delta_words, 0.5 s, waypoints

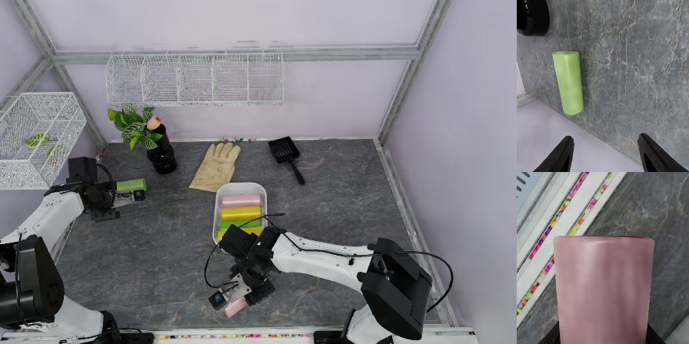R -40 788 233, -28 95 -17, -59 -3 80, 42. L -446 754 495, -9 87 48, 19 49 -85, 61. Camera 871, 0 77 63, 100 1 0

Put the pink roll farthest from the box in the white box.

R right 1 up 40 away 64 tipaway 2 cw 9 tipright 2 close 42 L right 0 tipaway 0 open 1
